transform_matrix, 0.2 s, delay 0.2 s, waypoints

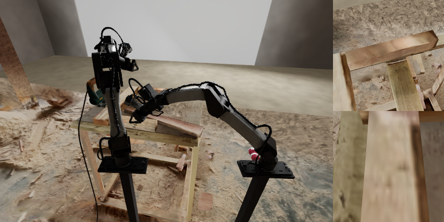R 246 315 786, 15 74 -66, 98 -21 -2, 44. L 480 355 1008, 76 -40 -52, -46 -89 1, 94. Camera -511 97 1292, 86 4 -51, 4 -100 0
right matrix: 0.150 0.978 0.147 0.246 0.642 -0.209 0.738 0.315 0.752 -0.016 -0.659 0.786; gripper: 0.044
left matrix: 0.460 -0.463 0.757 0.480 -0.235 -0.886 -0.399 0.355 0.856 0.006 -0.517 1.008; gripper: 0.094

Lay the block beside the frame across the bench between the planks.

right matrix: 0.106 0.985 0.139 0.235 0.591 -0.175 0.788 0.327 0.800 -0.002 -0.600 0.821; gripper: 0.000
left matrix: 0.460 -0.466 0.756 0.480 -0.235 -0.885 -0.402 0.355 0.856 0.007 -0.517 1.008
